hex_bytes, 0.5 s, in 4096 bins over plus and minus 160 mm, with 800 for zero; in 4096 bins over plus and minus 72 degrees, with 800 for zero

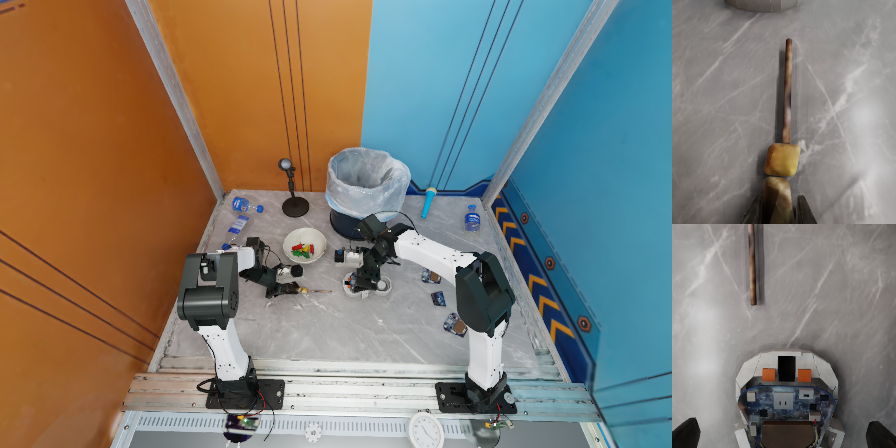R 78 793 440, -40 92 0, 5 2 100, 92. L -125 848 420, 70 71 0, 1 -1 -100, 19. Camera 865, 1 77 64, 100 -1 0

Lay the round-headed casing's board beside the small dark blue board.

7988269567F78027F803A83E7FE7807FA7C880B6EB
